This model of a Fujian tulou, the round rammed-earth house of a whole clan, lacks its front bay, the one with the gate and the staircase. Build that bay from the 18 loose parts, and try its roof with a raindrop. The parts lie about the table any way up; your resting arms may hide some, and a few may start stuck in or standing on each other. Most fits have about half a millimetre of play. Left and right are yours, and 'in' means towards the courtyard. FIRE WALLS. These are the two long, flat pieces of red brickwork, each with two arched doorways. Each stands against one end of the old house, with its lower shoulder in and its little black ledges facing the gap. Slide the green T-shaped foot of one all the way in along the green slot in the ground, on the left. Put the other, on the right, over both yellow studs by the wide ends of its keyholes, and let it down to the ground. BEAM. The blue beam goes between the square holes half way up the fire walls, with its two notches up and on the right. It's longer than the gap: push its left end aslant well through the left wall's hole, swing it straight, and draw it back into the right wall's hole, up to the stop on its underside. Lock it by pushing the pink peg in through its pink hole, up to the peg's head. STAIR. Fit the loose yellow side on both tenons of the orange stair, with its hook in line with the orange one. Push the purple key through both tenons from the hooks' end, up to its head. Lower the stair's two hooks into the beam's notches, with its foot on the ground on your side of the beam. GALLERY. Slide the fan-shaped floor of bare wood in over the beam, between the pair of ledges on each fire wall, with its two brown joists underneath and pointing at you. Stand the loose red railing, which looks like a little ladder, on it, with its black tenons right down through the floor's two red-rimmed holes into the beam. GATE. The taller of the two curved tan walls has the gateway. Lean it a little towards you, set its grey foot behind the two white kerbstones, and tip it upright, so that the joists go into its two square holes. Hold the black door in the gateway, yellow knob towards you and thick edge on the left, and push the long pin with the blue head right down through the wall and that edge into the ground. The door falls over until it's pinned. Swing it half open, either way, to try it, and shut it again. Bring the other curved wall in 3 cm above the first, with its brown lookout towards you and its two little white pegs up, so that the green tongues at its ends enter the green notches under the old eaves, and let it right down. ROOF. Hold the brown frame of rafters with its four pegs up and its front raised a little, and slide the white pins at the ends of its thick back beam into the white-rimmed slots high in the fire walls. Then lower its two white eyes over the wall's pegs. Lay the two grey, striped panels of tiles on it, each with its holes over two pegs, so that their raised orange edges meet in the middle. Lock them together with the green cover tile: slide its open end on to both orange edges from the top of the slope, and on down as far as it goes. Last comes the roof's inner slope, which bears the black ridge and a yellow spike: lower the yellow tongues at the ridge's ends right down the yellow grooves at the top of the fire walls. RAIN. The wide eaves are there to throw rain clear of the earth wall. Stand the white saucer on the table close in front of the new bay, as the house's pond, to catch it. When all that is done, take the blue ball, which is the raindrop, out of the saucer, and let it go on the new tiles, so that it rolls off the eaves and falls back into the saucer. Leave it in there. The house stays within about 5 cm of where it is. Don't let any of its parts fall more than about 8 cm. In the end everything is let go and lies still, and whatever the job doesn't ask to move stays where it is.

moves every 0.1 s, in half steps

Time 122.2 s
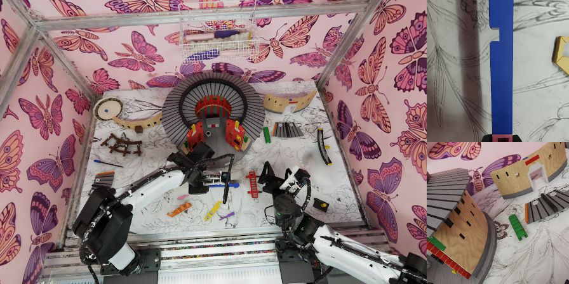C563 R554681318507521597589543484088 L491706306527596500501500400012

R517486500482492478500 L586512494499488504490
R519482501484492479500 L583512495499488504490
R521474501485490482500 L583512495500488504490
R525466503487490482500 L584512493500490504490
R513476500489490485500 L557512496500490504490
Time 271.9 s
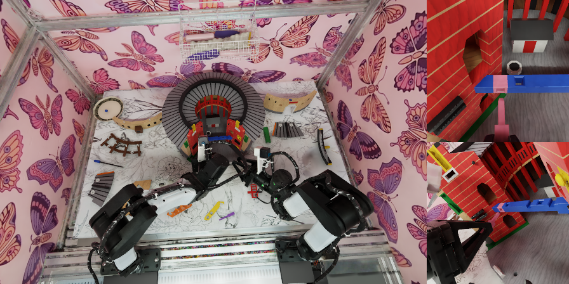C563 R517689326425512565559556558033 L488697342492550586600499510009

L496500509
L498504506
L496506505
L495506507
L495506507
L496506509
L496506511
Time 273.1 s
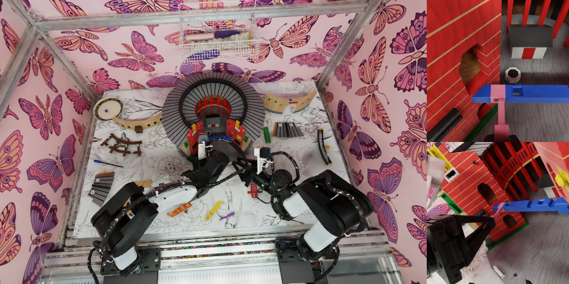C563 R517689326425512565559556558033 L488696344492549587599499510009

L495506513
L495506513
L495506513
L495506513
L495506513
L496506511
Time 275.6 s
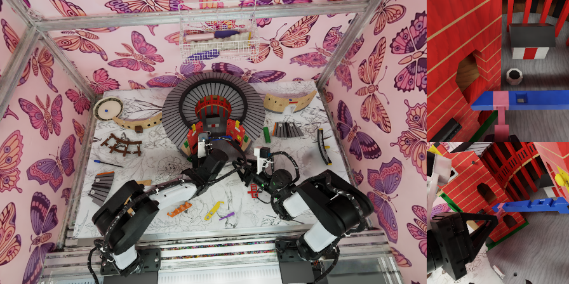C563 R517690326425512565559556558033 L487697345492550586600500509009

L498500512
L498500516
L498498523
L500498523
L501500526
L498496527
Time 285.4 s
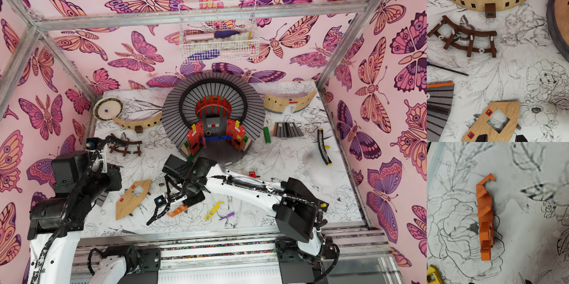C563 R471694292470595491454494589033 L421658308496577564600500507019

R506524479496488482500
R511524483496490483500
R516524485495492485500
R518524485494494487500
R516522487494494487500
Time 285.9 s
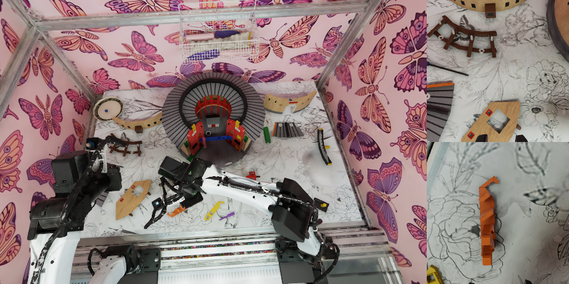C563 R470695291472596490452495587033 L421658308496577564600500507019

R513522488496496488500
R513522488496496488500
R512520490495496490500
R510512491496496494500
R504504495
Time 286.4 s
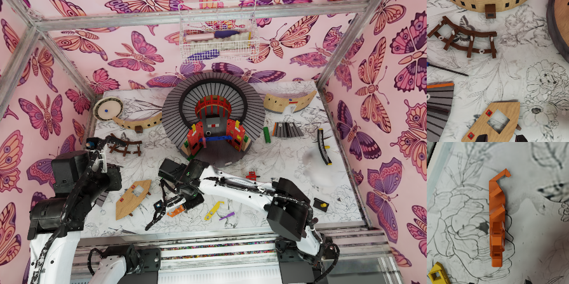C563 R472698290478597488450499586033 L421658308496577564600500507019

hold
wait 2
R490512498500502504500
R482524496
R483540494
R486552491
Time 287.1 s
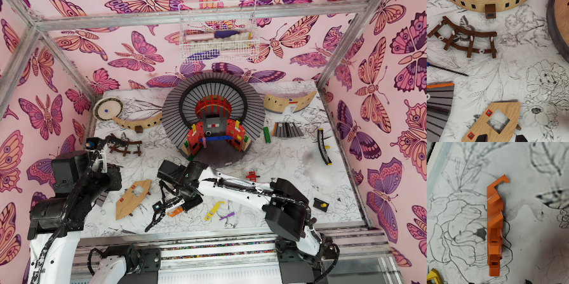C563 R470700290477597489449498586033 L421657308496577564600500507019

R493556491
R494548493
R496538494498504499500
R495530496
R498528495
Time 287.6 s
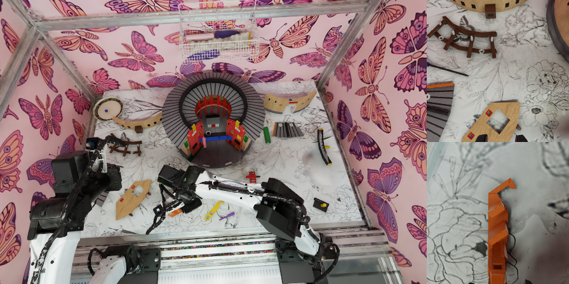C563 R469706289477597488448498586033 L421657309496577564600500507019

R500526494
R502524494
R502522494
R504520495
R504518495
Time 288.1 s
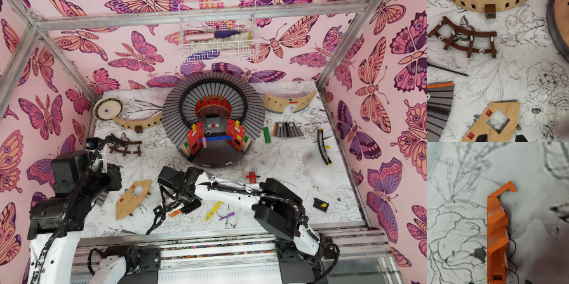C563 R468708288477597488448498586033 L421657309496577564600500507019

R506516496
R504514495
R506514496
R504512495
R503508499499502497467
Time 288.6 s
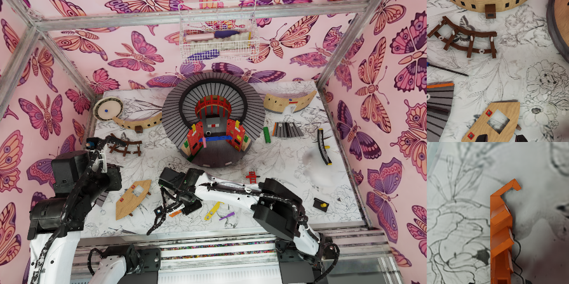C563 R469710288478597488449499586023 L421657309496577564600500507019

R500504500498500499467
R500500500500500500486
R499500502500500500488
R500500500500500500488
R500500500500500500488
R502488501
R504478500499500497490
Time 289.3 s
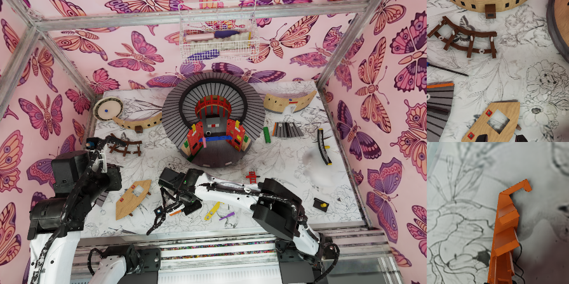C563 R469710288478597487450500586013 L421657309496577564600500507019

R503460499
R499444502
R495432502501500503490
R497428501
R503442499
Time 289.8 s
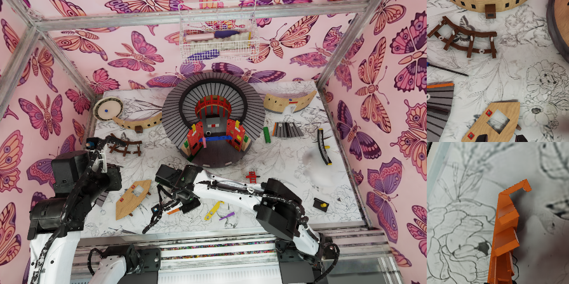C563 R468704288479597487450500586013 L421657309496577564600500507019

R503454499
R503464497
R501466498
R497466501502500507490
R496464500504500508490
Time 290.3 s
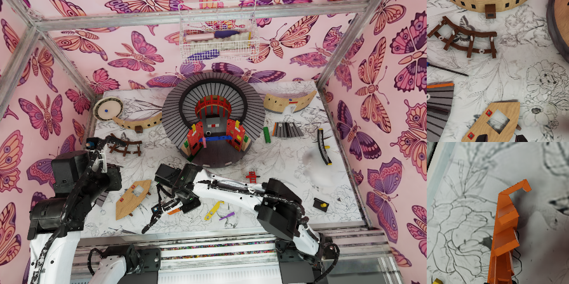C563 R469703288480597486450502586013 L421657309496577564600500507019

R496466500504500508490
R496468500504500508490
R496478500
R497492501
hold
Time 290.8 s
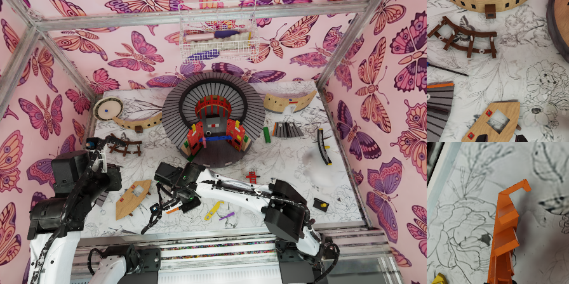C563 R469698288477597488450499586013 L421657309496577564600500507019

R500504500
R500504500
R500504500
R500504500
R500504500
R500504500
R500504500
R502504501
R502504501
R502498507501500509490 L525506496499508487500
R503490514504500518490 L551512494496514475500
R518482515505502527490 L577518488496522464500
R522466517506500534490 L594524482495526457500
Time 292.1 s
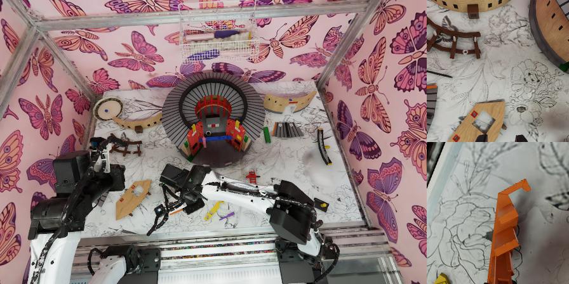C563 R472699287473596489451496587013 L427658308507576564600490500019

R510464519507500533490 L577526482494520466500
R510462519507498537490 L580530481492520465500
R520468516507498539490 L585530483491522460500
R524476511503498531490 L572528484493518467500
R527466514506498536490 L577526484493520463500
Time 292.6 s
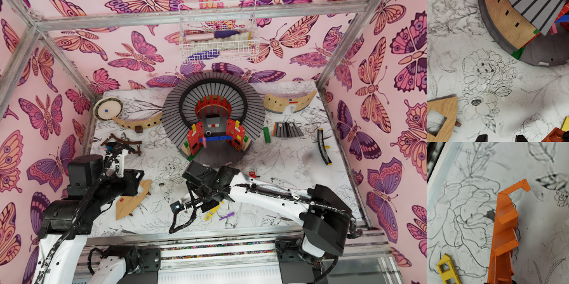C563 R480694289457590493455486588013 L440661306530574559595471488019

R528460517507498543490 L585522483495522462500
R529470509506496534490 L574522485496520466500
R534462513507496539490 L578520485494522464500
R537456514508494546490 L582518486495522462500
R538468506507494539490 L572518484496520466500
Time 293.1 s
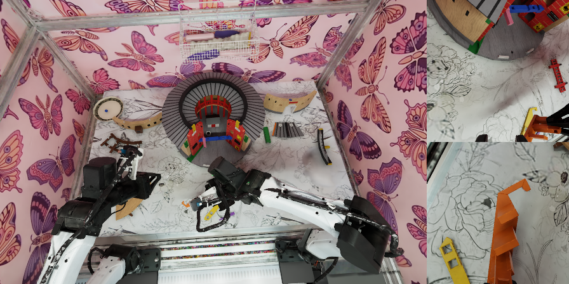C563 R491690291441580496461476589013 L454665304552568552585453477019

R541460509508496541490 L577518482496522464500
R541456509508494546490 L581514483498522461500
R540466502507492539490 L572512484497522467500
R547464505508494541490 L577512484496522464500
R548460503509494544490 L583510484498524461500
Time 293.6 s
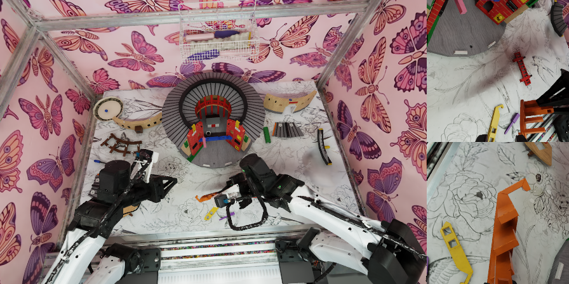C563 R503685293425566500470466589013 L467667301570556544571437468019

R541470498507492537490 L570516484495522468500
R545470506508496535490 L568516483495522468500
R547472511509498533490 L568510485497522467500
R539484504505498526490 L558512483497518473500
R535480504506498524490 L552520481494518476500
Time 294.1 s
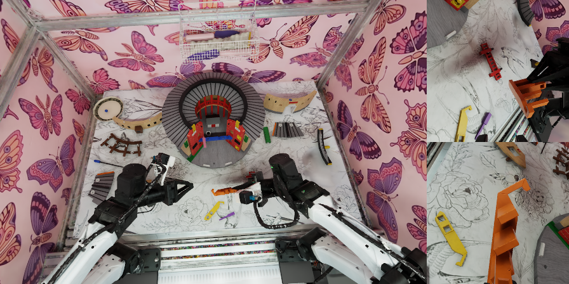C563 R514682296415552506481459589013 L479671299583545533555425463019

R527482502506496524490 L545518483495516479500
R530486500507498522490 L539522481494516483500
R518488498506496517490 L536524479493514485500
R502490494507492511490 L531520480495512485500
R498492495505492508490 L529520481494512487500
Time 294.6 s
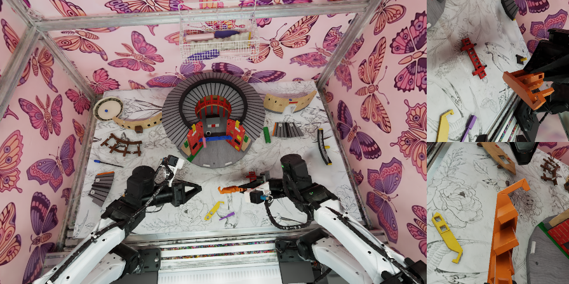C563 R519680296411545508486456589013 L486674297589538526546420462019

R497496497504494506490 L522520481493510489500
R497498497502496505490 L516514485496508492500
R496498499502496505490 L515514482496508494500
L515516482496508494500
L516522480494510493500
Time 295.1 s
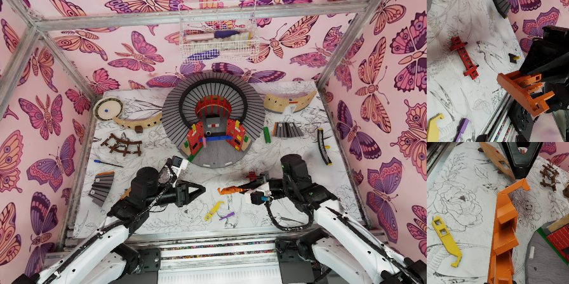C563 R518679296410543507485455588013 L489675296591534524541418461019

L516526480492510493500
L511522481493508495500
L508516484495506496500
L504510484497506497500
L502514484496506499500
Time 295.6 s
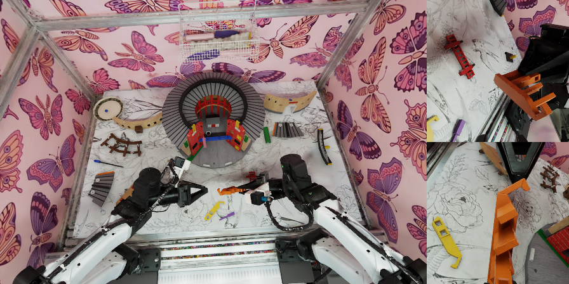C563 R518679296410542506485454588013 L491675296592532522539416461019

L502516484496506500500
L502518484496504500500
L501516485496504500500
L500512489
L500502496
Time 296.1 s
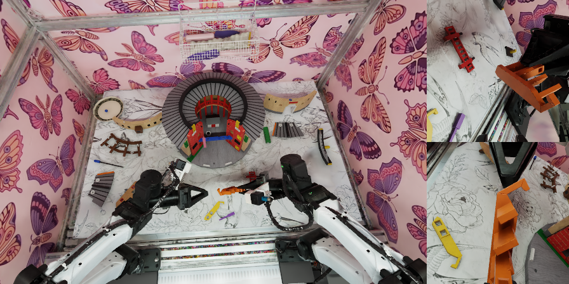C563 R518679296410542506485454588013 L491678294593533519538416462019

L500500500
hold
hold
L499504502498496506500
L501508503494492511500
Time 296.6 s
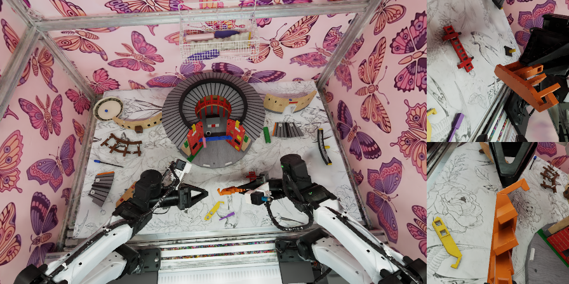C563 R518679296410542506485454588013 L491678293592533519538416462019

L503506503494488515500
L506500507494486515500
L506488513499486515500
L507480515501486515500
L505480515501486515500
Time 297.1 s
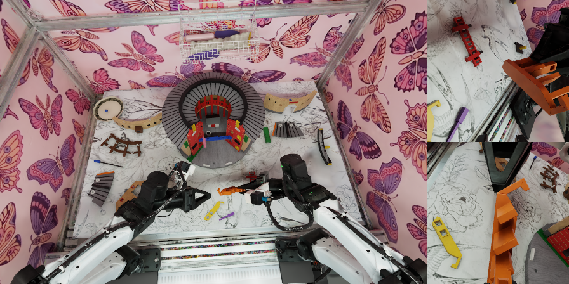C563 R518679296410542506485454588013 L493679292589542520546418466019

L506482513501486515500
L503486514499484515500
L503486514499484515500
L503486514499484515500
L504484512501484515500
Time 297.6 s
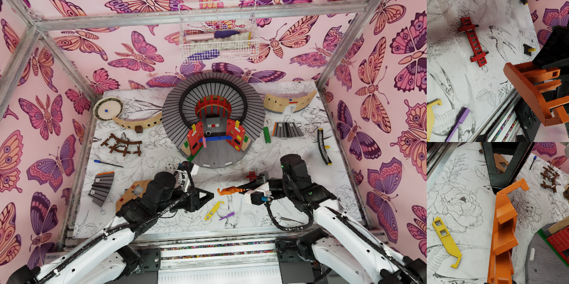C563 R518679296410542506485454588013 L495678292584549523554421470019

L504484512500484517500
L504484512498484516500
L503486514498484516500
L503490514497484518500
L504494512497484518500
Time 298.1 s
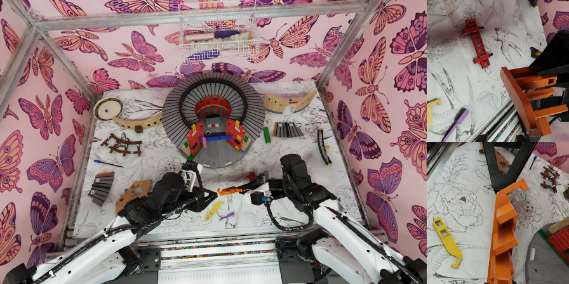C563 R518679296410542506485455588012 L498676292579556527561426473019

L502492511497484518500
L502490511498484516500
L504488512498486516500
L505488510498486516500
L507486511500486517500
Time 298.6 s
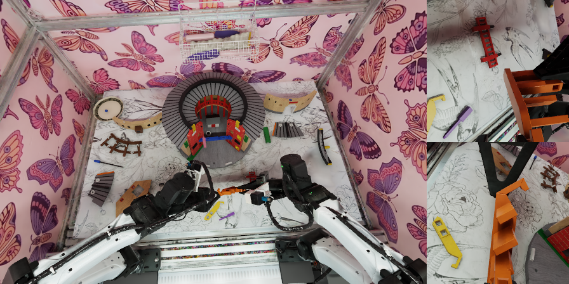C563 R518679296410542506485455588012 L500677292571564529570432479019

L509480510501488513500
L514474509502490511500
L515472510504492508500
L516470508504492506500
L518468509504494501500
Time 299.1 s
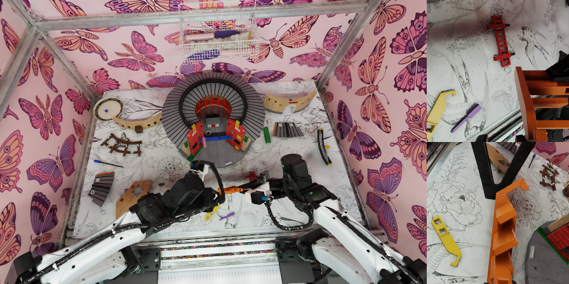C563 R518679296410543507485455588012 L500677292563572531578439484019

L518464509505496498500
L520464510506498496500
L520462510507498494500
L520462510507498492500
L520462510507500492500
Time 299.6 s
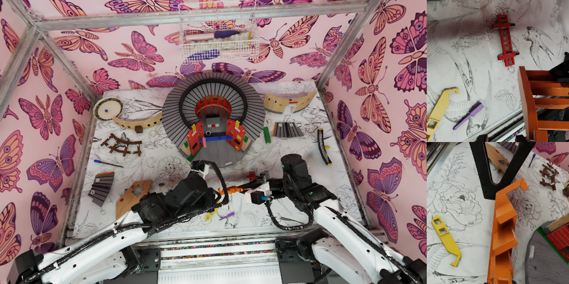C563 R518679296410543507486455588012 L500677291560574531580441486019

L522462510509500493500
L522462510509500493500
L520464510508502490500
L520466510509502488500
L520468510509502488482
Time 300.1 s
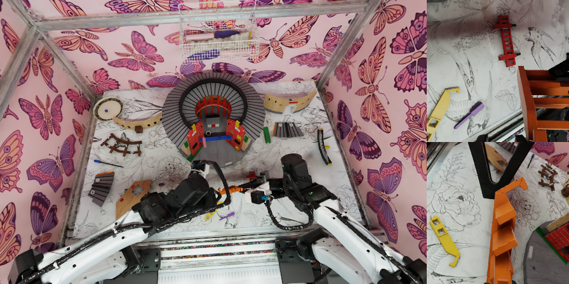C563 R518679297410542508486454588012 L501676291559574532580442486012

L520470510507502488482
R501502496 L511480511505500491495
R502502494 L505488510504500495500
R502504494 L505488508504500495500
R502502494 L505488508504500495500
R501502496 L505488508504500495500
R501502496 L505488508504500495500
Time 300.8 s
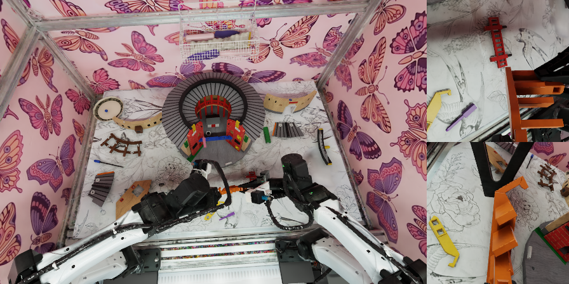C563 R518679297410542508486454588012 L502674291561573532579440485000

R501502496 L506490507504500495500
L504490506504500495500
L504490506
R500502496 L504492506
R500504496 L502492505
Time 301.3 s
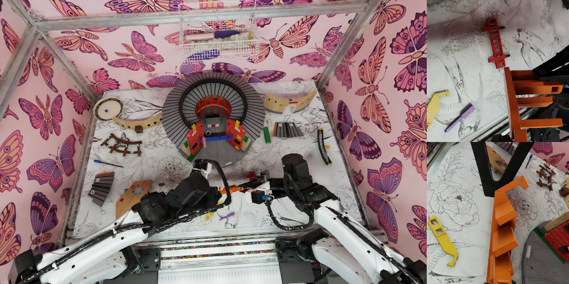C563 R519679297410542508487454588012 L502674292562572532578440484000

R500504496 L502494505
R500504496 L502494505
R498504495 L503494503
R498504493 L501496503
R498504493 L501496503
R498504493 L501496503
R498504493 L501496503
R498504493 L501496503
R498504493 L501496503
R498504493 L501496503
R498504493 L501496503
R498504493
R498504493 L501496503
R498504493 L501496503503498499517
R498504493 L501496503503498499517
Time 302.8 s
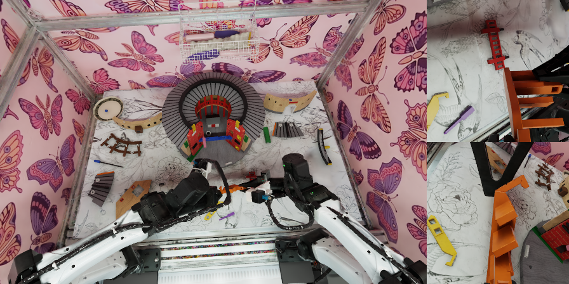C563 R519678298410542509488453587012 L502674292562572533578440484009

R496506492 L502496501503498499513
R495508490 L507494498
R495508490 L507494498
R496508488 L505494498
R496508488 L505494498
R496508488 L505494498
R496508488 L493488491499502497500
R496508488 L480482484498502499500
R496508488 L472470479
R495508490 L467462475
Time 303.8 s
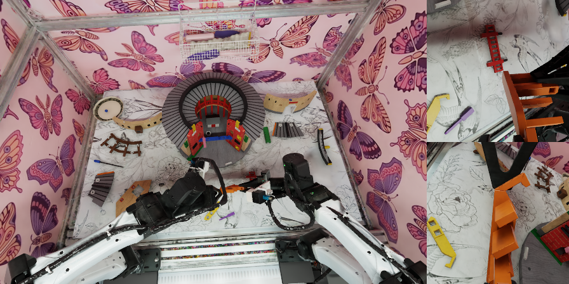C563 R518678297409541508486453587012 L501670293563569535577438483016

R498510493 L464468471495504502500
R502512501498502495490 L461480468491504507500
R504512506498506495490 L463496463488504510500
R503498514503506499490 L450538456480502525500
R500488517507506503490 L444592456471500538500
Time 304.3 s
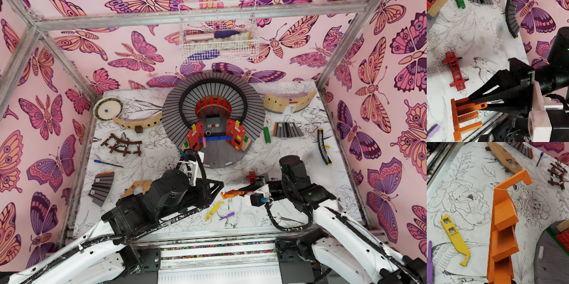C563 R518681294411545504483457589012 L502650294575552541564428474016

R501484515507504505490 L445612458467500543500
R498484512507502505490 L445616458466500545500
R498486510505502504490 L445616458468500546500
R497488507 L445616458468498546500
R498490506 L445616460466498545500
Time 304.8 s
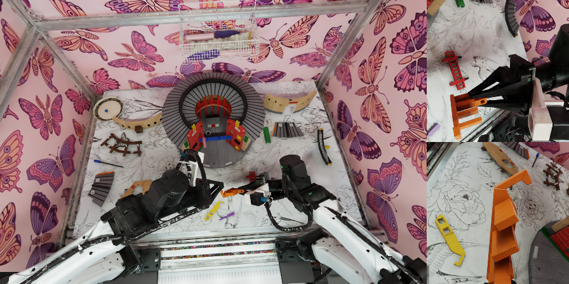C563 R518680295410544506484455588012 L502651293575553540565428474016

R499492504 L445612460469498544500
R499494502 L448608461469498542500
R500496500 L454596463471498536500
L458576469475498531500
L464558476479498526500
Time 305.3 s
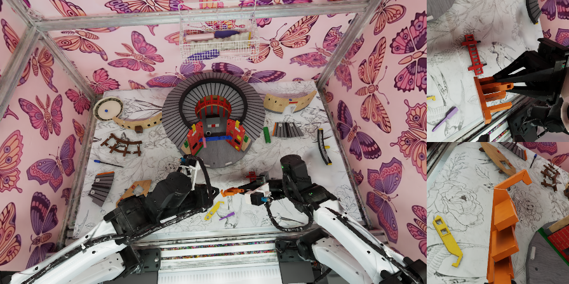C563 R518680296410543507485454588012 L498659291569562536571433479016

L469546480483498522500
L475538482487500518500
L480528484491500514500
L485520488492500510500
L490512492495500507500
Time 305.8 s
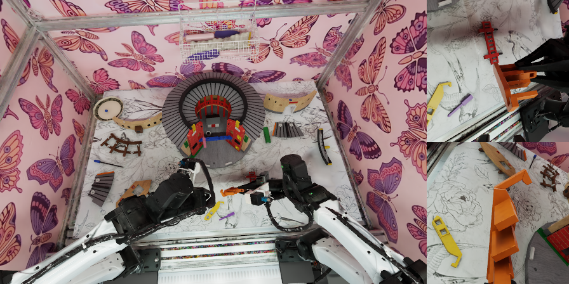C563 R518679296410543507485454588012 L495664289564570533576438483016

L495506496
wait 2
L502496501
L502496501
L504496501
L502496501
L502496501
L502496501
L502496501
L502496501
R504496495493508502490 L502490494502502507500
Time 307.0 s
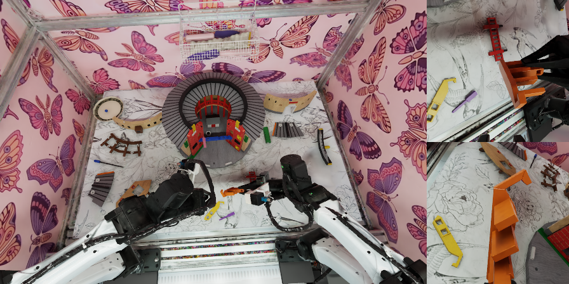C563 R518679296410543507485455588012 L494665288562571532578439484016

R507490492486516503490 L501486485503504516500
R513484483483526506490 L513464482506508519500
R517492477476532508490 L522446481507510520500
R521498472474534507490 L523442483508510518500
R518500475476532506490 L519450484508510518500
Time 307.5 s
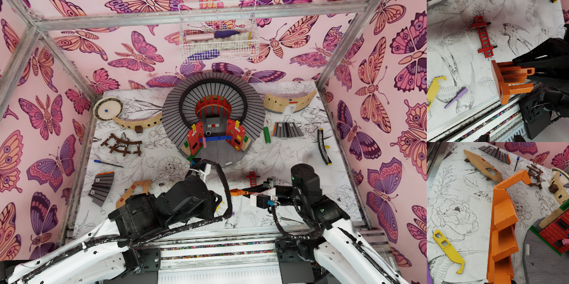C563 R521673292409537518501459591012 L501655285560574531580445476016

R513506482480528503490 L507470488506508517500
R513508482480526503490 L505474487504508517500
R514504480483524504490 L507472488504508517500
R513508483484522503490 L504478489504506512500
R511510489487518501490 L498490493503504510500
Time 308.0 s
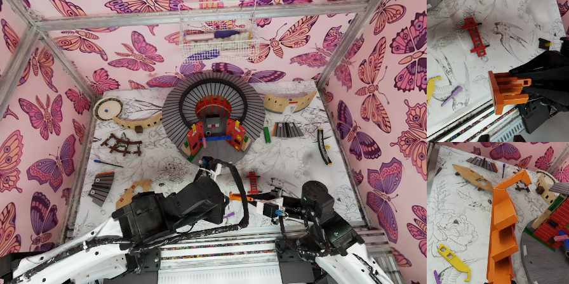C563 R523667286409531527514462592012 L505648282557576531582451471016

R508516496485516499490 L488504498501500509500
R507516498489516500490 L490502498502500507500
R505514498491512501490 L494500500
R506516502494510500490 L496498499
R504520506494508498490 L498498499
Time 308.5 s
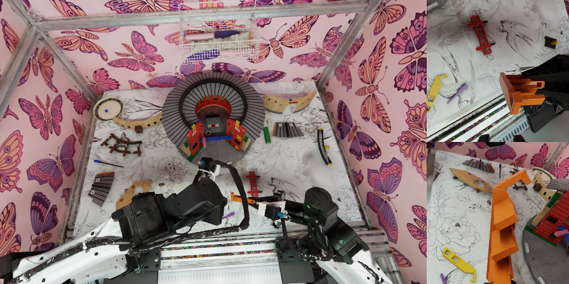C563 R523666284410530530519466592012 L504649282554578531584453471016

R504520508495506496490 L498496499
R502518507497506497490
R502518507499506497490
R502516507
R500512504
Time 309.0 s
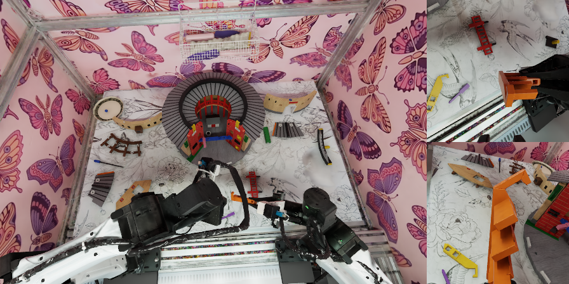C563 R524669285411533531521468593012 L503649282554578531584454471016

R499502504
R499496504
R499496504
hold
hold
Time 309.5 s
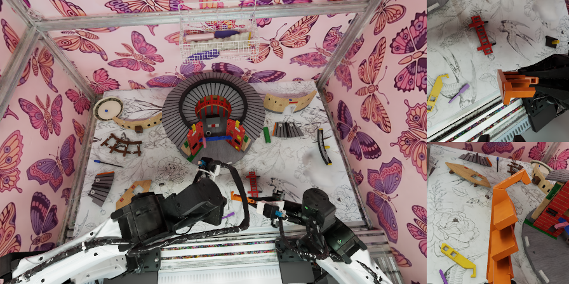C563 R524669285411532532522467592012 L503649282554578531584454470016

hold
hold
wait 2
L511508506503500499500
L519514511505500498500
L525526518
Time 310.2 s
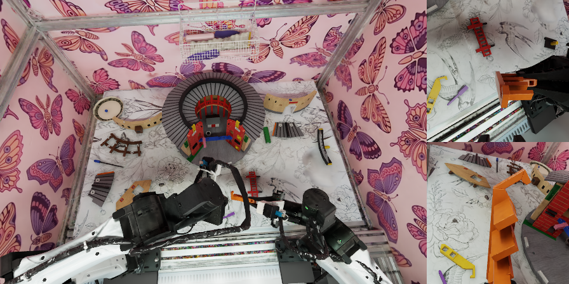C563 R524668285411532532522467592012 L505649283555577532583453470016

L525538518
L518538515
L514536514499500502500
L512528513
L511528511
